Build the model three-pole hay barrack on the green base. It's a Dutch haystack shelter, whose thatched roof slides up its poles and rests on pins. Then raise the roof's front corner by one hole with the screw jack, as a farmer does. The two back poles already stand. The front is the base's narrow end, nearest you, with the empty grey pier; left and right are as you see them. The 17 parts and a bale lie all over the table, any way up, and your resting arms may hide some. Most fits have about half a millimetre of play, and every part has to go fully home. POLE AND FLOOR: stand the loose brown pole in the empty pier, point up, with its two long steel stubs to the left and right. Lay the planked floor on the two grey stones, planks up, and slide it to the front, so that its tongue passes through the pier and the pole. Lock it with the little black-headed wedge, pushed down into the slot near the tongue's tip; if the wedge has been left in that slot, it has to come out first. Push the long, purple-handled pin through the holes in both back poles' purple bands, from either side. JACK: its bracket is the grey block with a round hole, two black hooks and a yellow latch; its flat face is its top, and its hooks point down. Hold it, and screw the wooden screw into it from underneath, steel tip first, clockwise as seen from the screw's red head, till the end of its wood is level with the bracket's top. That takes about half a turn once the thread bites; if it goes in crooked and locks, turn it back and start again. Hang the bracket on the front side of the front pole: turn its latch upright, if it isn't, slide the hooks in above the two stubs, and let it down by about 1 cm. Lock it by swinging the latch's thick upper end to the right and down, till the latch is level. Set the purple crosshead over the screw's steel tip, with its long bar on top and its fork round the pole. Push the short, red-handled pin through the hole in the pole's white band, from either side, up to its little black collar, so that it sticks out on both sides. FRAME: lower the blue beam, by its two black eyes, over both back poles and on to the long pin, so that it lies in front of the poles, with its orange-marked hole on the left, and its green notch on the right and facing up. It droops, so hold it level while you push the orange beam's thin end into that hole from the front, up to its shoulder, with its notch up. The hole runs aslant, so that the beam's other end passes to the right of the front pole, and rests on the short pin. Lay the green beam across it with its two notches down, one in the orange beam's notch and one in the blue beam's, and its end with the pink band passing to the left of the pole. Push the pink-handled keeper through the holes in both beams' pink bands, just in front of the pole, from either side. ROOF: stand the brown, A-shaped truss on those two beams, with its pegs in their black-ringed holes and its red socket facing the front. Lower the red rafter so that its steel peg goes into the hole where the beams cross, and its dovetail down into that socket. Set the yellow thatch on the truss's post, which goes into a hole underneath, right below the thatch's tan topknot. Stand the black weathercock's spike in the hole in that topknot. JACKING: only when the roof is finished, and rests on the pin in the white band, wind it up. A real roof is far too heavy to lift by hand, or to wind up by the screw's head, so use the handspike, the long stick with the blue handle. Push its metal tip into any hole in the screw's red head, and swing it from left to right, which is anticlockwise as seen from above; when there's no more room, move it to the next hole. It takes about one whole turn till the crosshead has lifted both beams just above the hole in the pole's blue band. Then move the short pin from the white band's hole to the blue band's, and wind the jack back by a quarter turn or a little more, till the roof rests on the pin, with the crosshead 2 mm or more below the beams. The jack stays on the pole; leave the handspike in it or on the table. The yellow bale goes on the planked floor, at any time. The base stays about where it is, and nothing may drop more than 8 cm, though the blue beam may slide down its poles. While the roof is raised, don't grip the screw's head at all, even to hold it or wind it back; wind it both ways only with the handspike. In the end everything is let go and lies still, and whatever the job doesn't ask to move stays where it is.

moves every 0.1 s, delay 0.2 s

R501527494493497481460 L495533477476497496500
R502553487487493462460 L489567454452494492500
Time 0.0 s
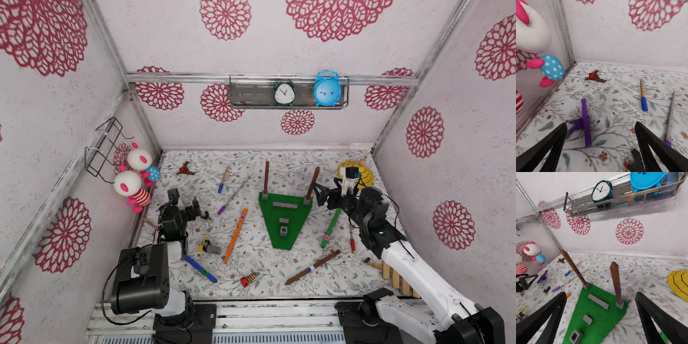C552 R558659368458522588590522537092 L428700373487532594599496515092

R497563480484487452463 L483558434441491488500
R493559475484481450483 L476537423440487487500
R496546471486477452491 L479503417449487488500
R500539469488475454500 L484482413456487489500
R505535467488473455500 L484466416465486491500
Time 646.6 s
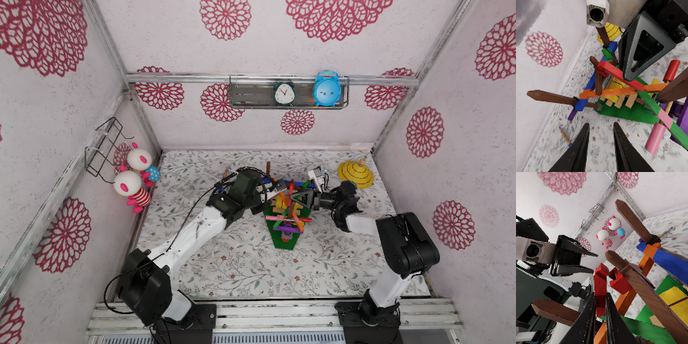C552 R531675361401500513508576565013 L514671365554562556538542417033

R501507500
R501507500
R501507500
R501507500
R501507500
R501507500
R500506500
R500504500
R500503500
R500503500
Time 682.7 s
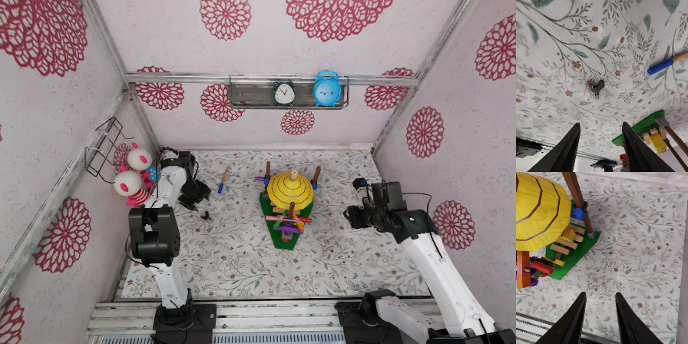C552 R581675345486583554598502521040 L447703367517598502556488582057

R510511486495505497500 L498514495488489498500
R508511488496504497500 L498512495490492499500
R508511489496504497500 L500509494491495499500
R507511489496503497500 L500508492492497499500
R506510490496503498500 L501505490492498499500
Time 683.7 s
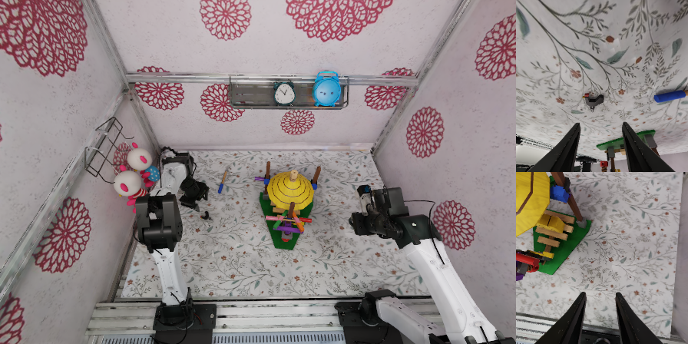C552 R585679340493586551599500515040 L445711371521598495540497592057

L500501496
hold
hold
hold
hold
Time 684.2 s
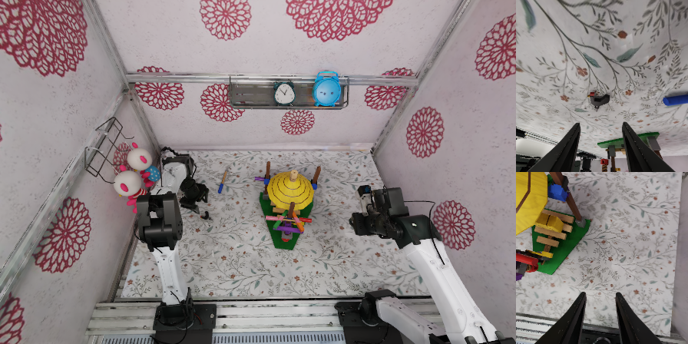C552 R586679340493586550599500514040 L445712369522597490538501592057

hold
L503514505503504499500
L505528509506507498500
L507536504504507498500
L508537497501506498500
L507526498501505498500
L507517501503504499500
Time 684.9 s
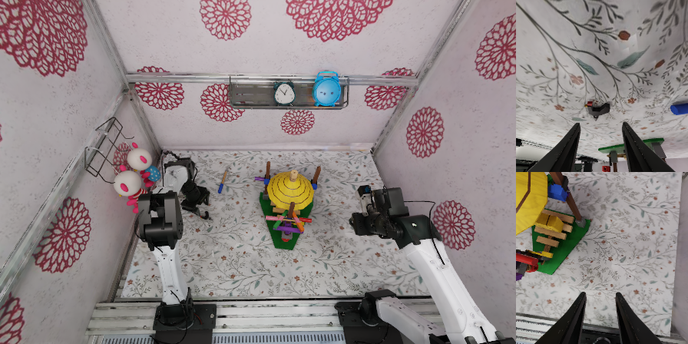C552 R586679340493586550599500514040 L445718369522597490540500591057

L507511500502504499500
L507511496501503499500
L506508496500503499500
L505507497500503499500
L504504499501503499500
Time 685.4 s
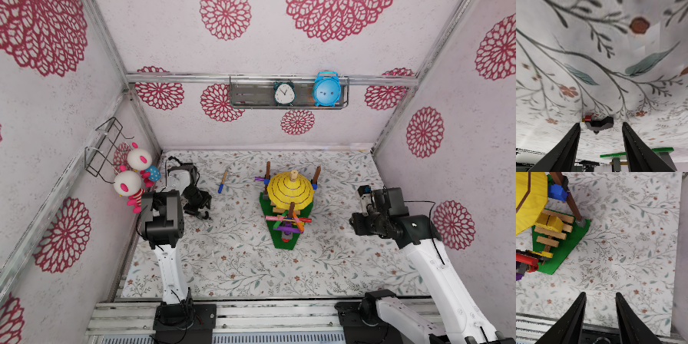C552 R586679340493586550599500514040 L446724368522597489542500591057

L504504499
L504504499
L504504499
L504504498
L503502499
hold
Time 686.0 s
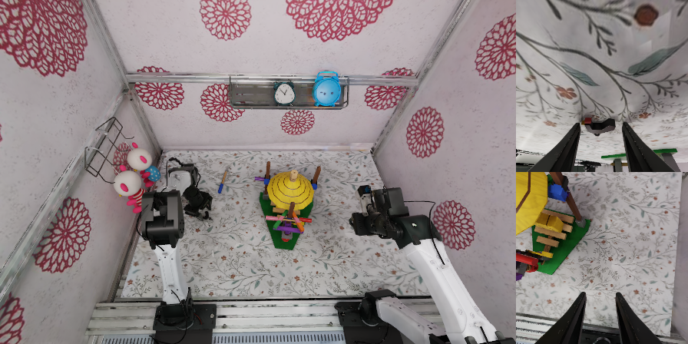C552 R586679340493586550599500514040 L447725367523597489543500590057

hold
L501501500500500500460
L501501499500500500460
L500500498499500500460
L499500498499500501463
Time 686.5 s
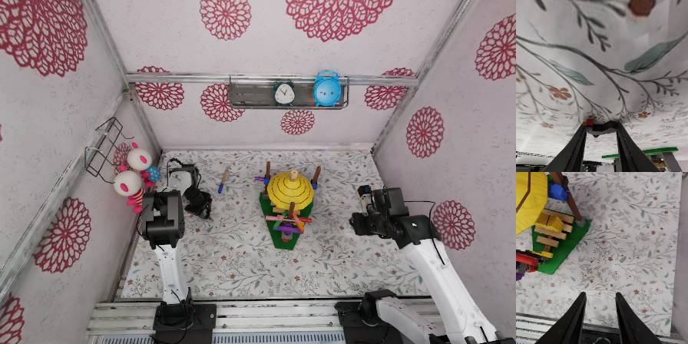C552 R586679340493586550599500514040 L448725368524597490544499590039

L499500498499500501463
L499500498499500501463
hold
L499500498
L499500498
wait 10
R491486522510495497500 L503485501502503498490
R481472544521490494500 L506469505504505496490
R465462555526485494500 L515453524515511493490
R453454558528482495500 L522438550529515491490
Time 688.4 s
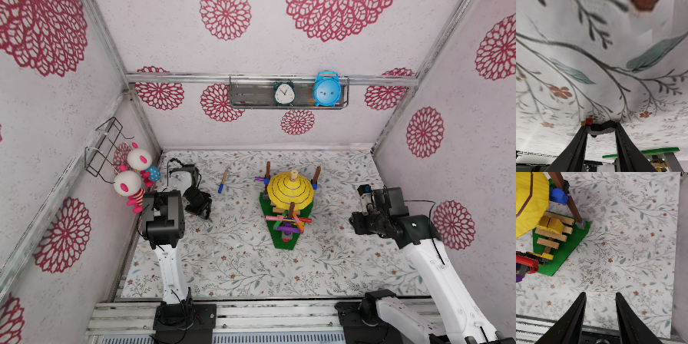C552 R585678342493584553599499515040 L448725366523596488545500589038

R446452550527482497500 L531428565540520489490
R443453542525482498500 L538420569546523488490
R450461531520485499500 L542415567548525488490
R458467524517489499500 L543411565549526488490
R470473518513493500500 L543405559550526489490
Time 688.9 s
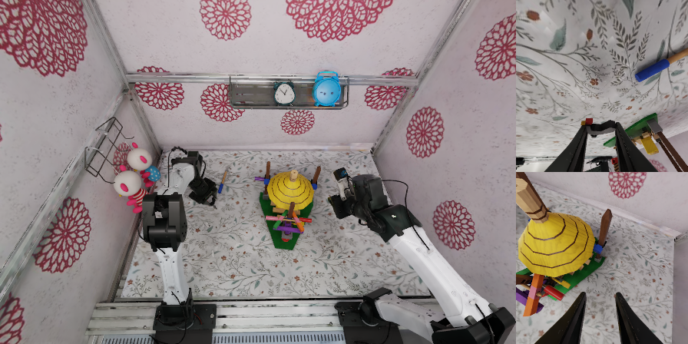C552 R565667358481568571592488537040 L456710379529596506562477575038

R476477513510494500500 L543400554551527489490
R483481510508496501500 L544392547552527490490
R485485507506497501500 L545385543554527491490
R489488505504498501500 L548379533555529491490
R492490505503499500500 L551375524557531491490
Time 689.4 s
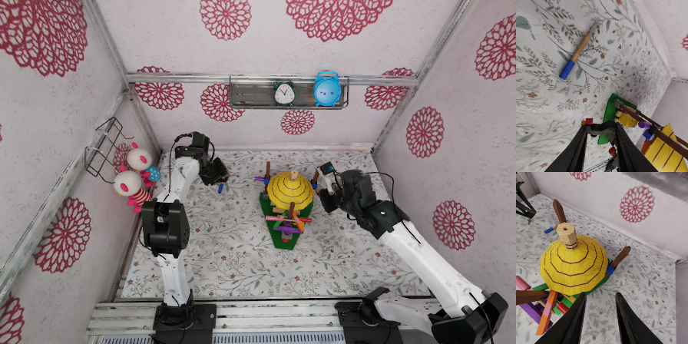C552 R555662362473560575588483545040 L471688394543584534576446537038

R495490505503499500500 L559381511557535491490
R495490505503499500500 L565387501557539492490
R495490505503499500500 L574401489556542492490
R495490505503499500500 L578411482555544492490
R496492504 L577419471554544491490
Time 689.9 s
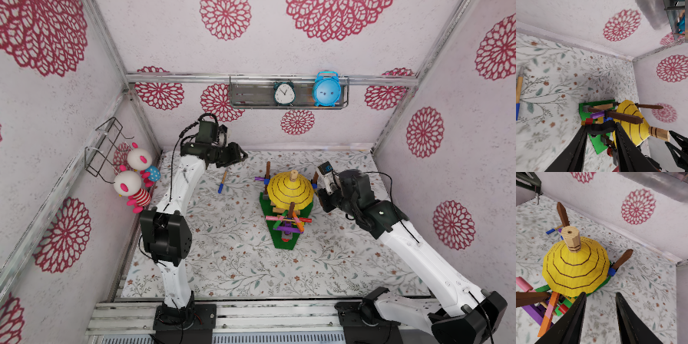C552 R554662362473560575587483545040 L491662399564560547575437479038

R498495502 L574425462554544490490
R499498501 L569430454552542488490
L564432449551540486490
L552436453546533485490
L541439458541527484490
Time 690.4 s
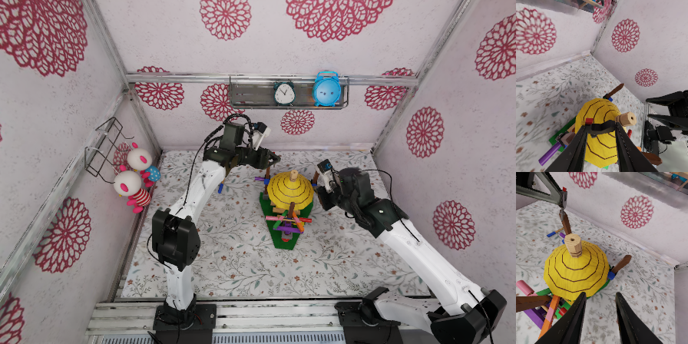C552 R553659363472558577587482546040 L522652388587540528546454424038

L523452471532518486490
L510463481525512487490
L501470487519508489490
L499472488515507491490
L498469489514506491490
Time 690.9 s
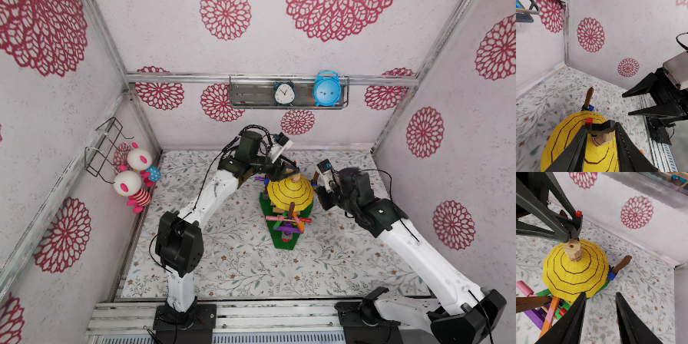C552 R553659363472558577587482546040 L536651377594529515523472407038

L498469490512506492490
L498468490511506492490
L498468490510506493490
L498469490510506493490
L498469491510506493490
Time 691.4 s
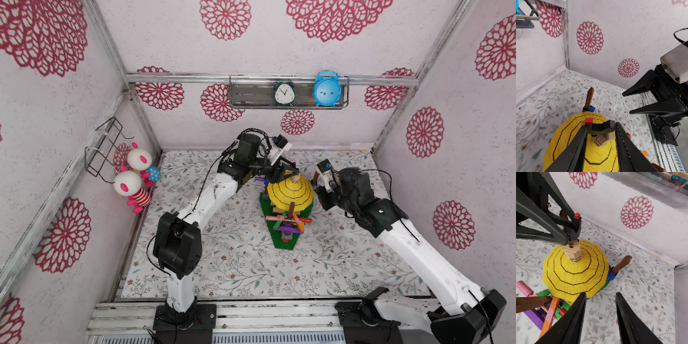C552 R553659363472558577587482546040 L535652377595527516523475406038

L499470491509505493490
L500472492509505494490
L500477496507503495490
L500487500505501497490
L500494504503499499490
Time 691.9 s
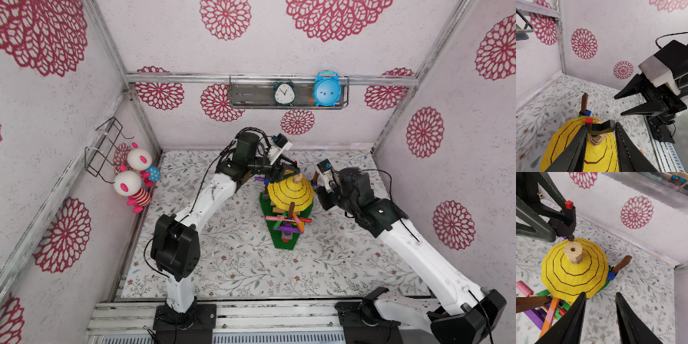C552 R553659363472558577587482546040 L536646374597522512517479404038

L500498505
L500499505
L500500504
L500499504
L500500504
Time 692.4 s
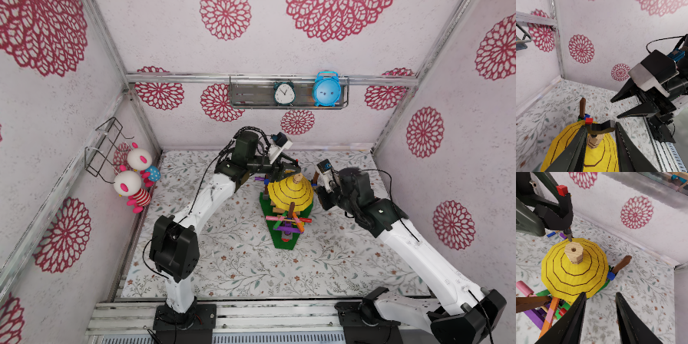C552 R553659363472558577587482546040 L536644373597520511514482403038

L500500504
L500502503
L500503502
L500504501
L500504501
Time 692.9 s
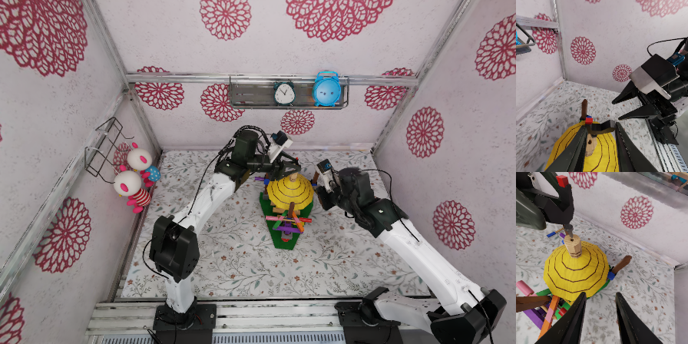C552 R553659363472558577587482546040 L536643374597520513516483403037

L500504500
L498504502
L496504504498499500490
L496509504
L497514503496500501490
L499513502496500501490
L500514501496500501490
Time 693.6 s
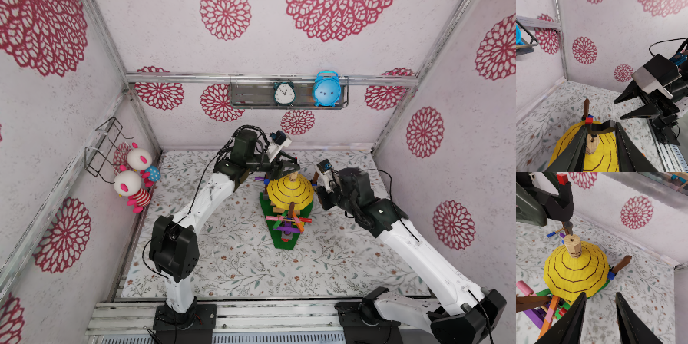C552 R553659363472558577587482546040 L535643375597520514517484403037

L500513501496500501490
L500513501496500501490
L500514501496500501490
L500513501496500501490
L500512501497500501490
L500507501
L500505501
L501503501
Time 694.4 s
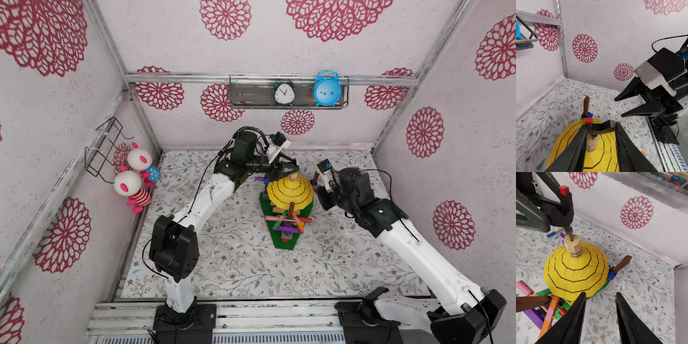C552 R553659363472558577587482546040 L535645375597521514517482403037

L501503501
L501502501
hold
hold
hold
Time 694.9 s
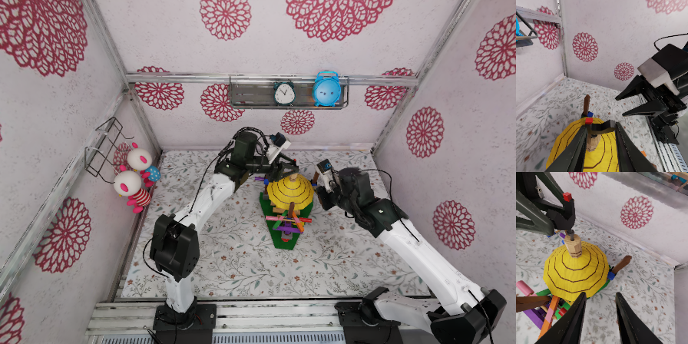C552 R553659363472558577587482546040 L535646375597521514518481403037

hold
L501497498
L502495496501501499490
L502494497
L502495497
L502495497
L502495496
L502496496
L502496497
L502496497
L501496497
L500496498
L500496498
L500496498
L500496498
L499497499
L499497499
L499497499
L500497499
L500497499
L500497499
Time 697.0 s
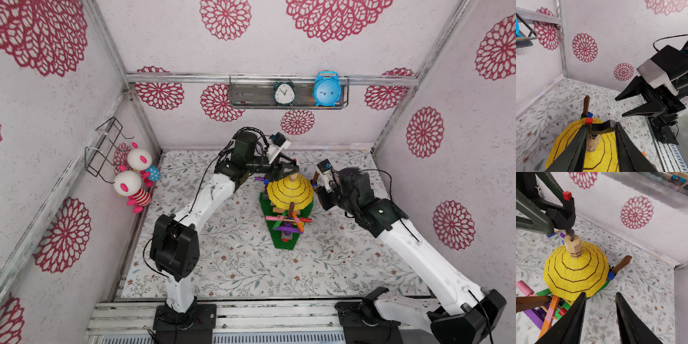C552 R553659363472558577587482546040 L535646375597520513517481403037

L499497499
L499497499
L500497499
L501499498
L501501498500501501490
L501503498
L501505498
L501507498
L501510498499501502490
L501512498499501502490
L502515498498502503490
L502517499497501503490
L502519499496501503490
L502518500496501503490
L502518500497501503490
L502518500497501503490
L502517500497501503490
L502517500496501503490
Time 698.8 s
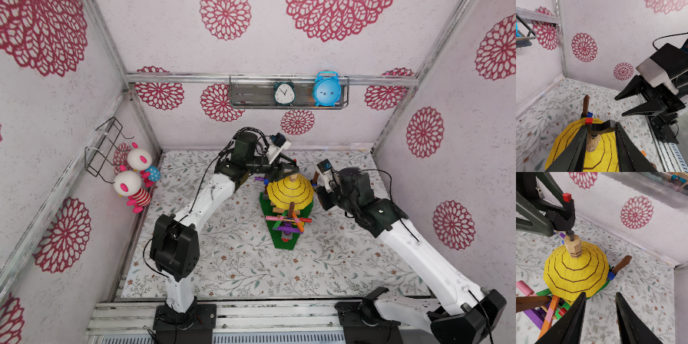C552 R553659363472558577587482546040 L535646375597521513517482403037

L502517500496501503490
L502516500497501502490
L502515501497501502490
L502513502497500501490
L502509502
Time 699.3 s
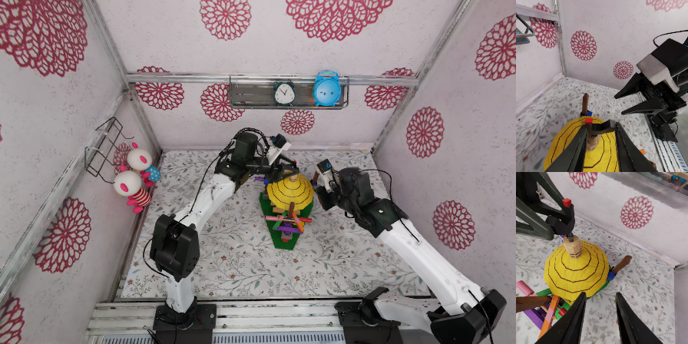C552 R553659363472558577587482546040 L535648374597522512516481403037

L501508502
L501507501
L501506500
L500505500
L500505500
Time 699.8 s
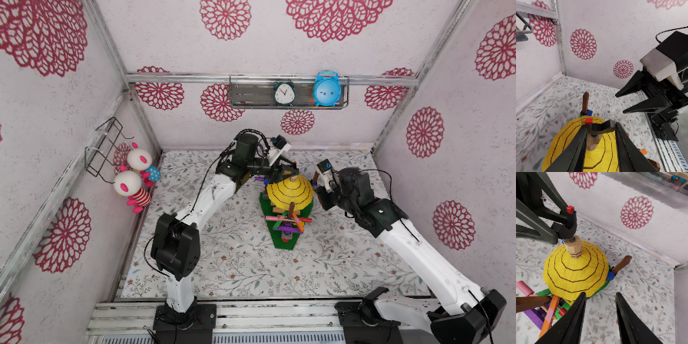C552 R553659363472558577587482546040 L535649375597522512516481403037

L500504500
L500505500
L500505500
L500504500
L500504500
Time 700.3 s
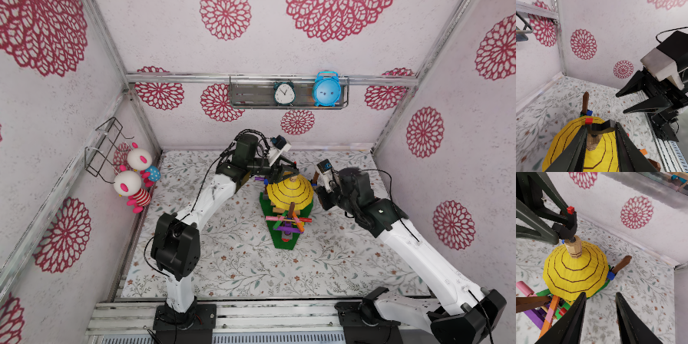C552 R553659363472558577587482546040 L535649375597522512516481403037

L500504500
L500504500
L500504500
L500504500
L501503499500502502490
L501501499501504502490
L501504499500504502490
L500507499499503502490
L500507499499502502490
L500507500
L500507500
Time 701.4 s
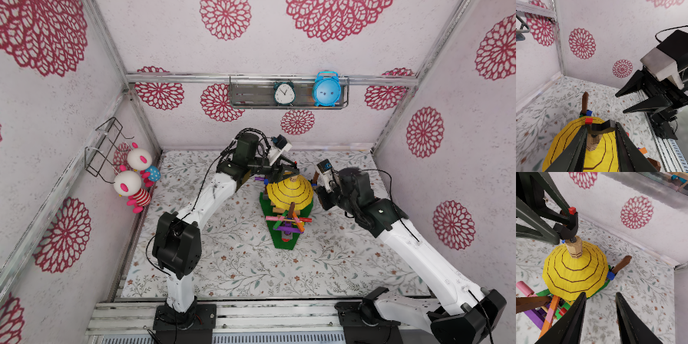C552 R553659363472558577587482546040 L536649375597523510514481403037

L500507500
L500507500
L500507500
L499507500
L499507500
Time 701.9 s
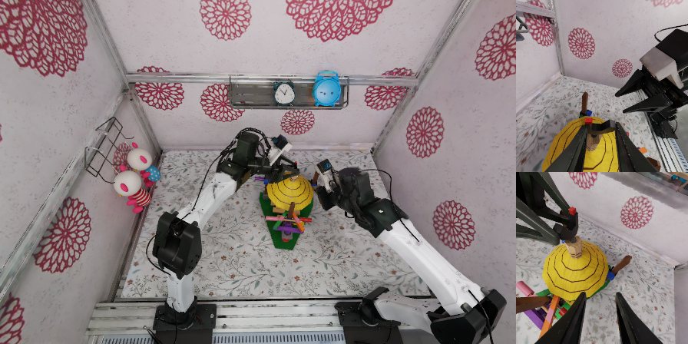C552 R553659363472558577587482546040 L536649375597523509514482403037

L499507500
L500507500
L500507500
L499507500
L499507500
L500505500498500501490
L500503499499500500490
L500503500499500500515
L500504500499500500515
L500504500499500500514
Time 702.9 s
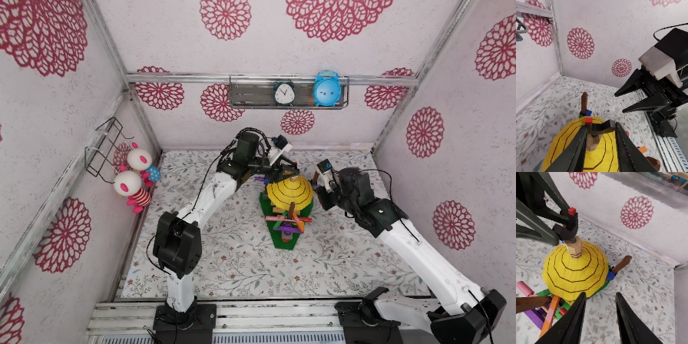C552 R553659363472558577587482546040 L536649375597523509513482402038

L499487501505500497500
L498466501511500494500
L499461501513500493500
L499461501513500493500
L488462496511502494500
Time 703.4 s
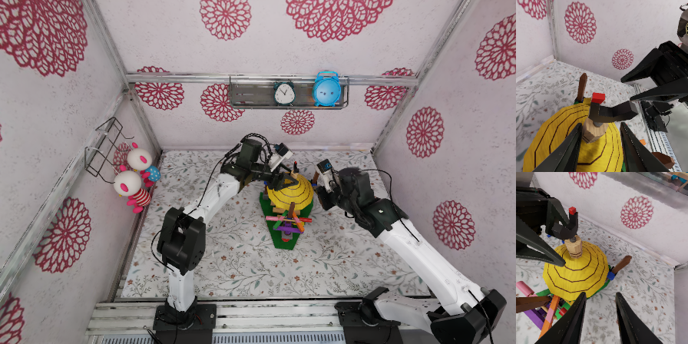C552 R553659363472558577587482546040 L536660374595530505514470406051

L476467492509503495500
L470476493506503497500
L468487497503501499500
L475499500
L482505501498500501500
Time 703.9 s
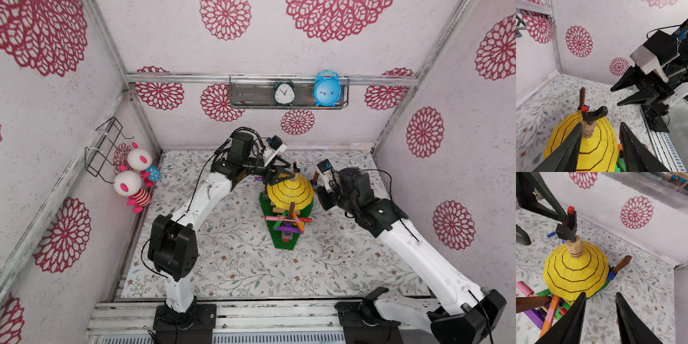C552 R553659363472558577587482546040 L530647373597523507512481403051

L490508501
L494506500
L496506498
L497506499
L497506499
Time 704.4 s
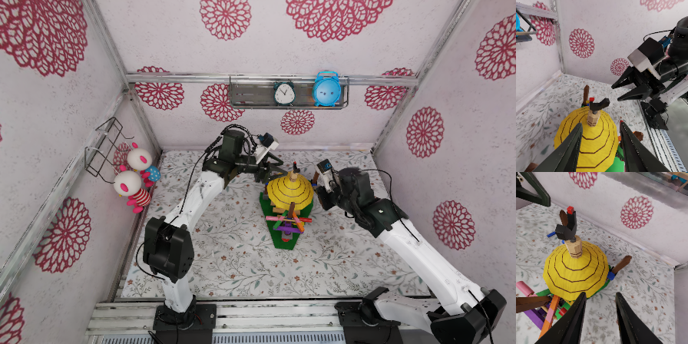C552 R553659363472558577587482546040 L525646373597523508513481403051

L497506499
L497506499
L497505499
L498504499
hold
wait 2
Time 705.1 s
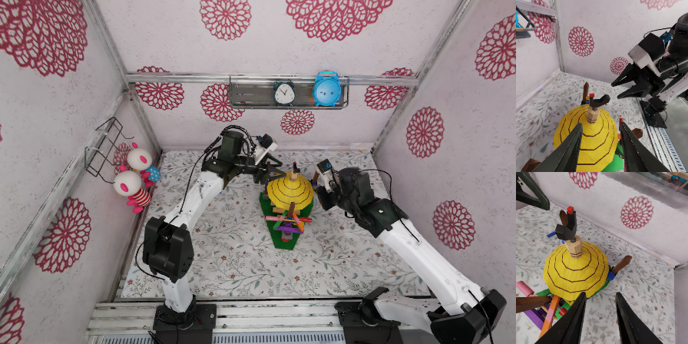C552 R553659363472558577587482546040 L524648373597524507512480403052

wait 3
R515516487490504500500 L488504528502484503485
R531533475480507500500 L475508556504467507485
R548542463474513500500 L457510573505456509491
R559545456472517501500 L445509578505452508500
R557544452473518502500 L439517569503455508500
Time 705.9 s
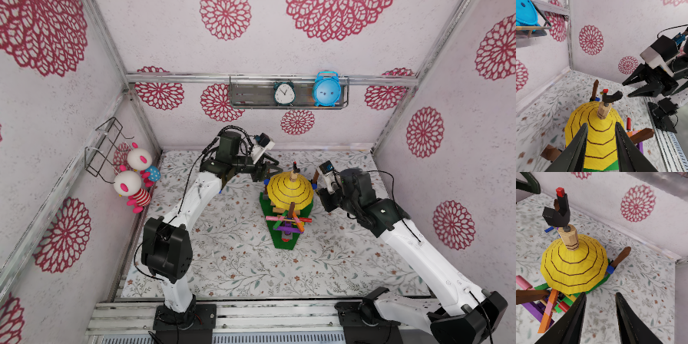C552 R558663361476564573589484543040 L520650380594528521527482405037

R554541452475519503500 L437524560501458508500
R542534457479516504500 L442540548497463509500
R532529462482514504500 L446550539495466509500
R521523469486510504500 L448560529493469510500
R514520474488507503500 L447566523491470510500
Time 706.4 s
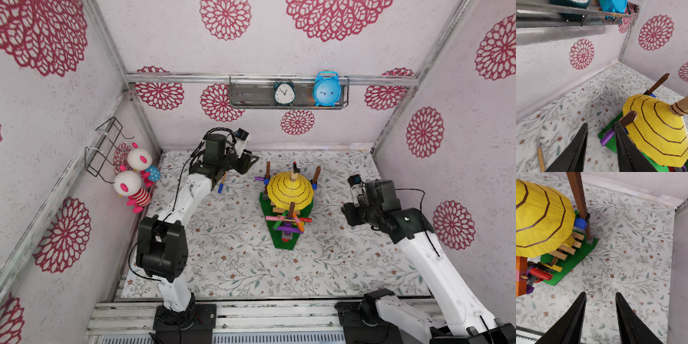C552 R580673348490580559597495523040 L497662400568540561570487430037

R510515480491505502500 L445568517491471511500
R508512485493504501500 L443570513491472511500
R505510489495503501500 L444572506490473512500
R504510490495502501500 L444574500489474512500
R503510491496502501500 L451569494489478511500
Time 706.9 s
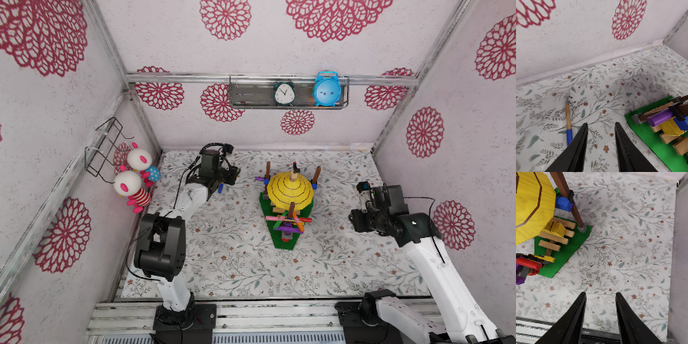C552 R585676342493584554599497516040 L478687401540557572590491458037

R502509492496502501500 L456563490489481510500
R502509492496502501500 L467547493492486508500
R501508493496502501500 L475535496495489507500
R501507493497501501500 L483525500497492505500
R501504495 L488522500497493503500
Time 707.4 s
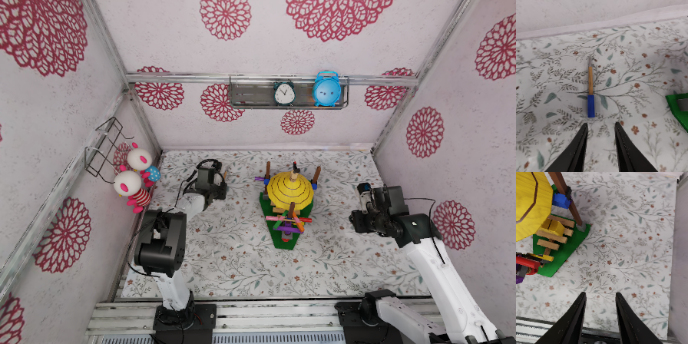C552 R585677342494585553599498515040 L462708395518572567597497477037

R501502497 L491518502498495502500
L493517502498495502500
L494515503499496502500
L494515504499496502500
L495514504498496501500
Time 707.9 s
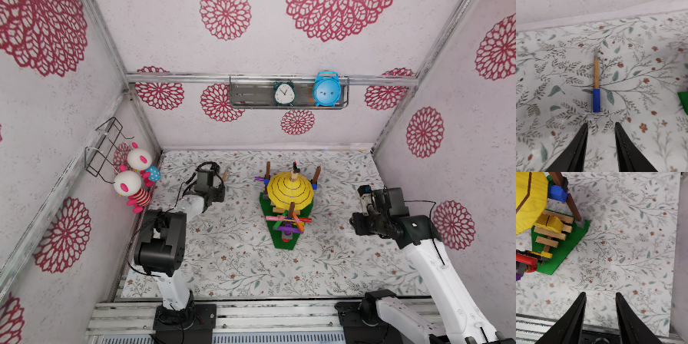C552 R586679340494586551599499514040 L460711394514573567598499480037

L495514504498496501500
L496511503499496501500
L497504504
L498498504
L500498502
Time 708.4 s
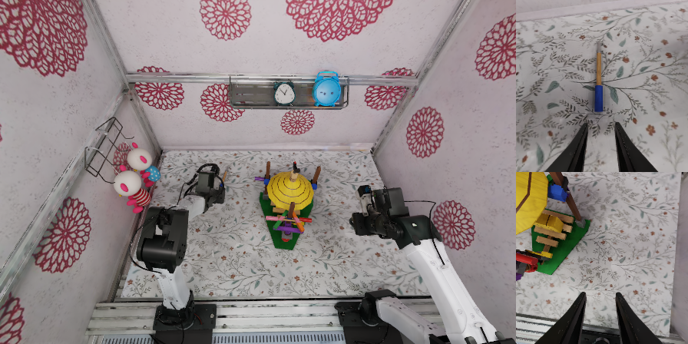C552 R586679340493586551599499514040 L459715394511575565598500483037

hold
hold
hold
L504504512502503500500
L507507525505504499500
L508513530504504499500
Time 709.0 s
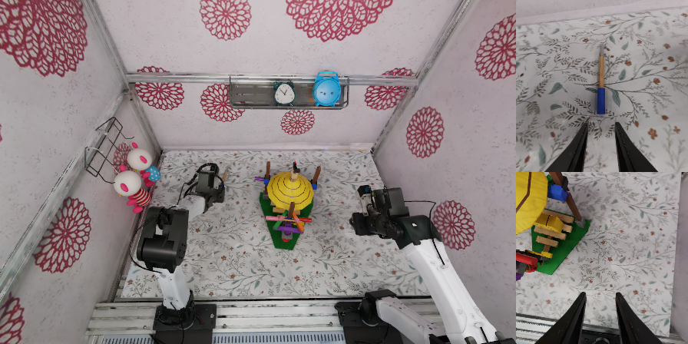C552 R586679340493586551599499514040 L458715395510574567599500484037

L507512530504503499500
L506507523504503500500
L505503519503503500500
L505500514503503500500
L504499512503503500500
